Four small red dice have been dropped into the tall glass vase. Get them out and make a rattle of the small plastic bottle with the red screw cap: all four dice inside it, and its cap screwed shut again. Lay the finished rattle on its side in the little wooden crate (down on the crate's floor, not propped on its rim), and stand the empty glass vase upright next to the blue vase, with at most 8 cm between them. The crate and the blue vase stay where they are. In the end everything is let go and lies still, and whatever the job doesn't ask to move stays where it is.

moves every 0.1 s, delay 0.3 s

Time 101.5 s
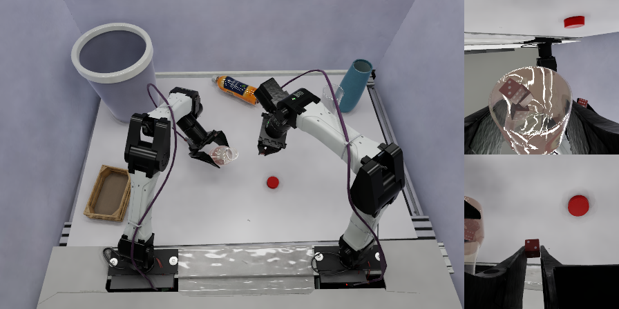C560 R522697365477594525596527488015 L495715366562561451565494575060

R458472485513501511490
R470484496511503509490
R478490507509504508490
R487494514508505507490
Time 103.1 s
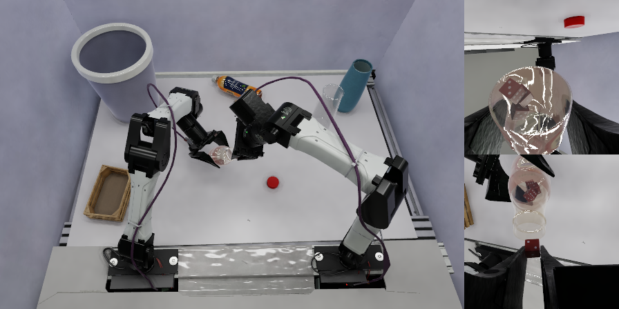C560 R503689357463586535592539500015 L495715366562561451565494575060

R498495501
R499495500
R500496499
R500496499
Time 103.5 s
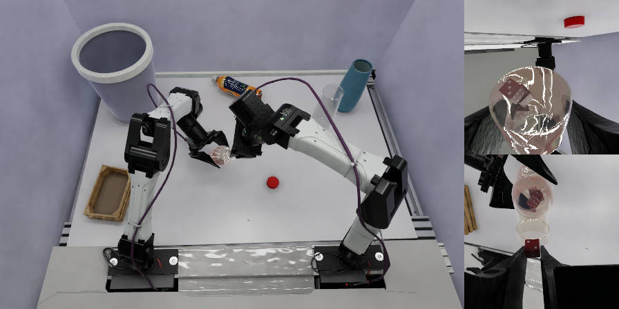C560 R502689358462585538591541500015 L495715366562561451565494575060

R500496499
R500496499
R500496499
R500497499
R500496499
R500496499
R500497499
R500497499
R501497499500500501540
R501497500500500500540
R505492496500500500540
R509486492500500500519
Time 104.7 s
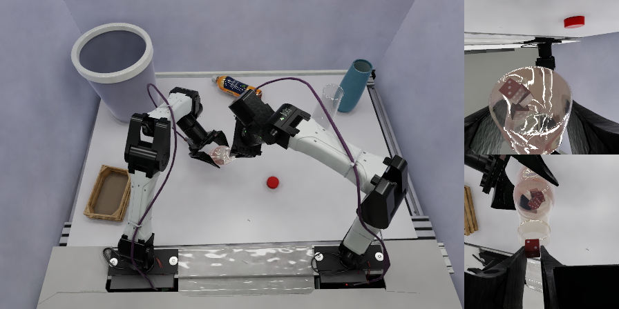C560 R502689359462584538591541500019 L495715366562561451565494575060

R520490489500499499515
R530494487499498498508
R547510493495490491500
R562530498490482482500
